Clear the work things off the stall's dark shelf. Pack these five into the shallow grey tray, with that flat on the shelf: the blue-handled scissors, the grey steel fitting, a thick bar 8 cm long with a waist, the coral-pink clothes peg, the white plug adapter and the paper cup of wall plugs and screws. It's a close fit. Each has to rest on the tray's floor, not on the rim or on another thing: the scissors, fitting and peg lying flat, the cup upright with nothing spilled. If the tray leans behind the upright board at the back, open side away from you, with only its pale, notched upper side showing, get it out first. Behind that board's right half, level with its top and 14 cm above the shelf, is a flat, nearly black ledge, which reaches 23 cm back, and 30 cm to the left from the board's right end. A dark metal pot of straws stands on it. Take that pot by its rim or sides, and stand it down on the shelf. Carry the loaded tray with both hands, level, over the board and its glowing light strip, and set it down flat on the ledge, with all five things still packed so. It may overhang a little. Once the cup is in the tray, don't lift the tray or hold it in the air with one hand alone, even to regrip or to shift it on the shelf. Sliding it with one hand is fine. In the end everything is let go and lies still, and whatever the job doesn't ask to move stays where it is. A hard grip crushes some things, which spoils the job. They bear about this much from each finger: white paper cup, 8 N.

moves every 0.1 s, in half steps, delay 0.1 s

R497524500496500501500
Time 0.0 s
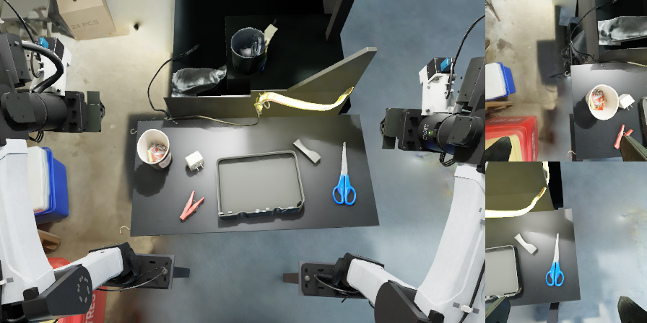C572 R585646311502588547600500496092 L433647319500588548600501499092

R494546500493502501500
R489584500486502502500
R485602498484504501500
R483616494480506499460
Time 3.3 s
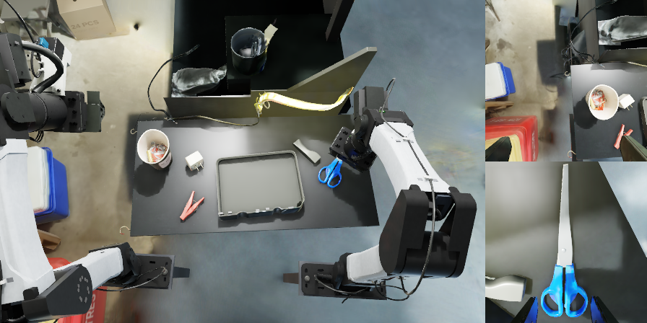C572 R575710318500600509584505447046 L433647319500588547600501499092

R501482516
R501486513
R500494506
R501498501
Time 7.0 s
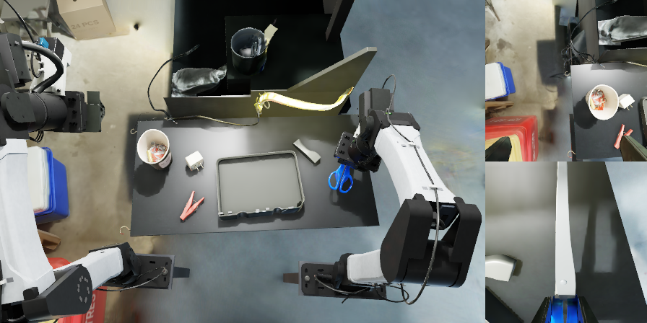C572 R575706312500600506596502471023 L433647319500588547600501499092

R435466470507400496500
R429472473509400498500
R427474474509400498500
R426478476509402498500
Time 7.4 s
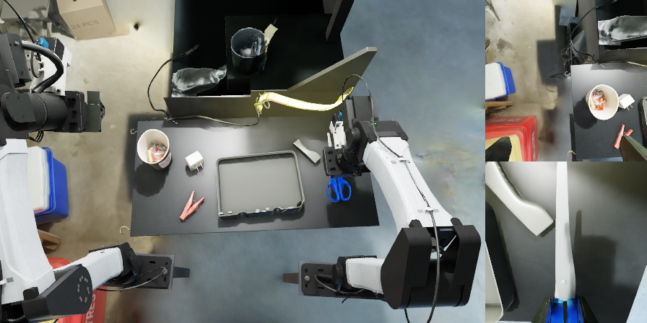C572 R566704307498600506599501514023 L433647319500588547600501499092

R426480479509402498500
R424482480510404496500
R424482480510404496500
R424482480510404496500
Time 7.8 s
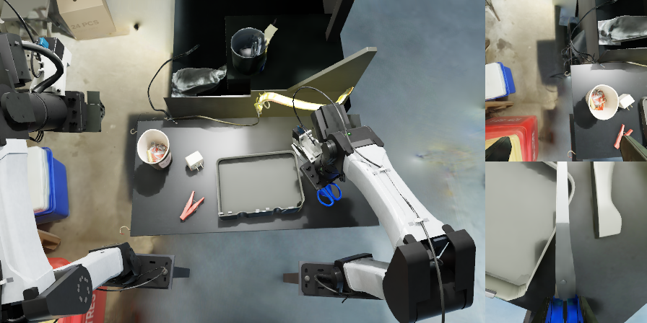C572 R553704303497600506580499560023 L433647319500588547600501499092

R427484483510404496500
R427486486511404498500
R425486490511406498500
R422488493511406498500
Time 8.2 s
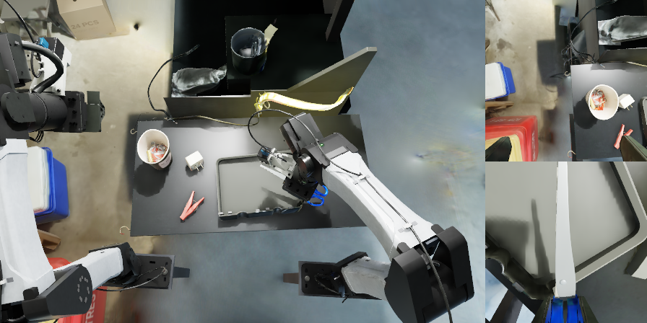C572 R542704298496600505543497590023 L433647319500588547600501499092

R421490497511404498500
R423494505513412499500
R426494511515418502500
R447496516514444503500
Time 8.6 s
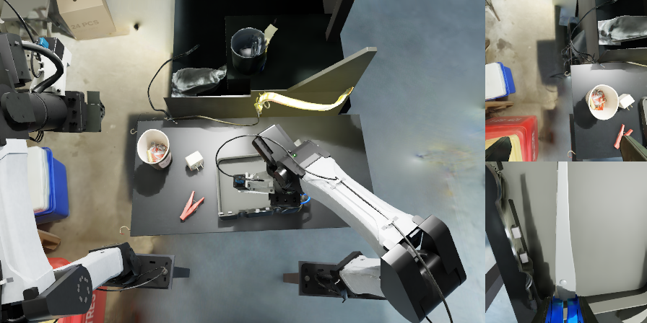C572 R531707294496600504498496600023 L433647319500588547600501499092

R467498517511466503500
R481492520511482503500
R487490515508488503500
R491488511507492502500
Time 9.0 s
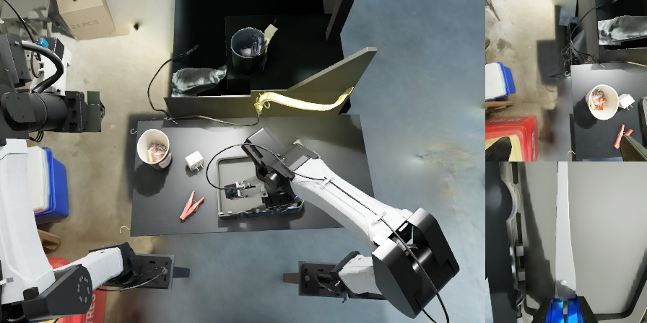C572 R527708295494600506482493598023 L433647319500588547600501499092

R491488511506494500500
R491488511504494502500
R491488511506494503500
R491488511506496503500
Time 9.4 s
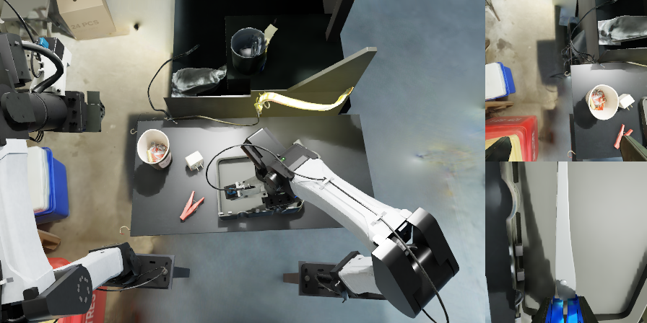C572 R527708295495600506480493598023 L433647319500588547600501499092

R493488510506498503500
R491488508
R491488508
R494490508
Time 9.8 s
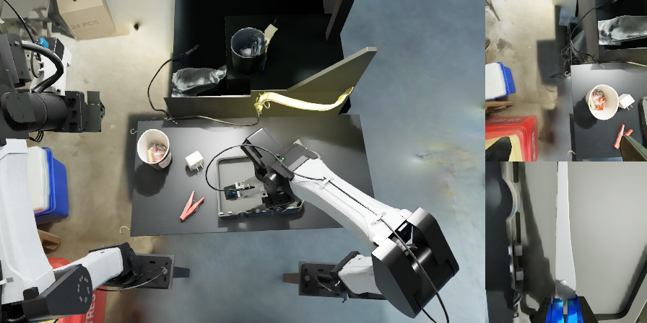C572 R526708296494600507478492597023 L433647319500588547600501499092

R497492506
R499496501
hold
hold
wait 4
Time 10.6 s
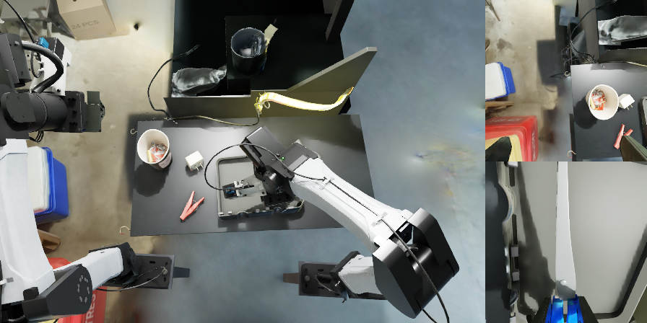C572 R526707296493599509478490597023 L433647319500588547600501499092

hold
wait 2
R495508494497500497500
R486514488494500497500
R489528488492500494500
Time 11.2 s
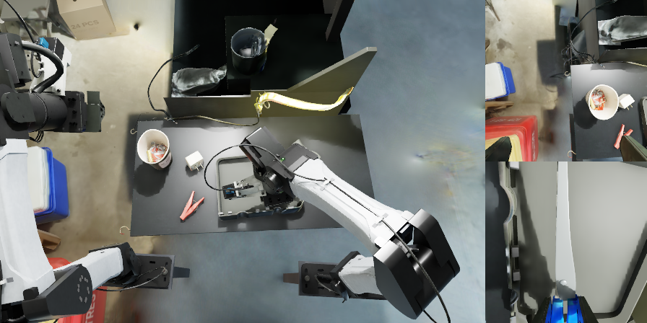C572 R525707296493599509478490597023 L433647319500588547600501499092

R492540491489502491500
R497550494486504488500
R502552496486504488500
R503550497486502488500
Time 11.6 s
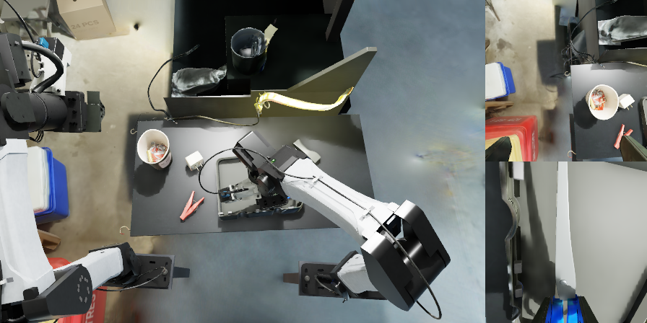C572 R523711295496600505477494597023 L433647319500588547600501499092

R503548497488502490500
R503538497489502491500
R503530497490502493500
R503522497493502495500
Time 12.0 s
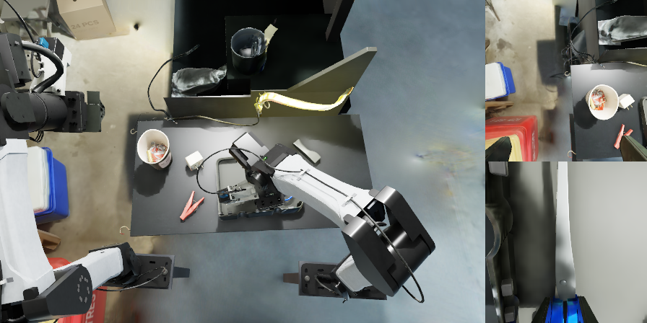C572 R523717295500600501477499597023 L433647319500588547600501499092

R503518497493502495500
R504516496494502497500
R504516496493502495500
R504516496493502495500
R506516495493502495500
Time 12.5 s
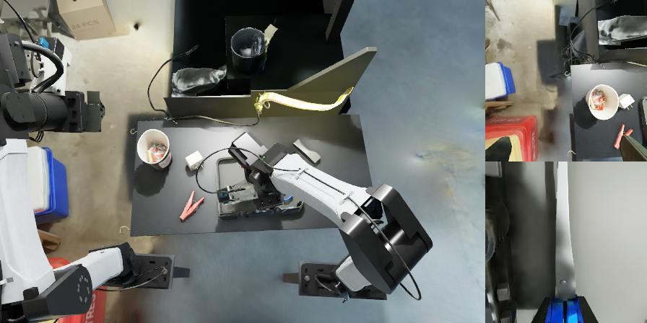C572 R523717295500600501477499597023 L433647319500588547600501499092

R506512495494502497500
R502506496
R502504496
R502502496
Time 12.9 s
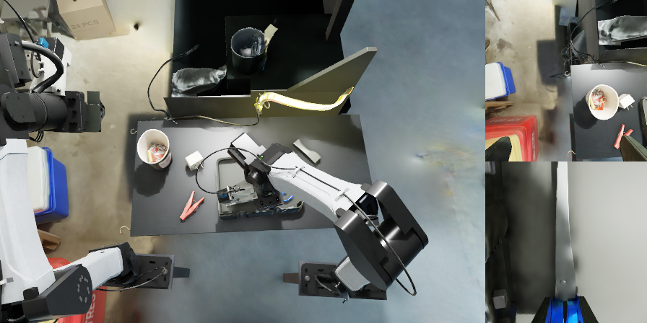C572 R524719295502600499477501597023 L433647319500588547600501499092

hold
hold
R499500499500500500514
R499500499500500500508
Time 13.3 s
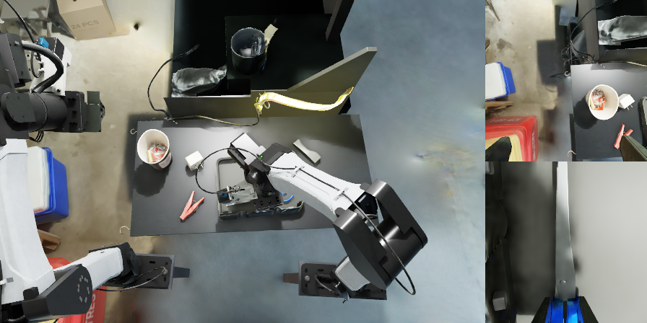C572 R524719295502600499477501597026 L433647319500588547600501499092

hold
hold
hold
hold
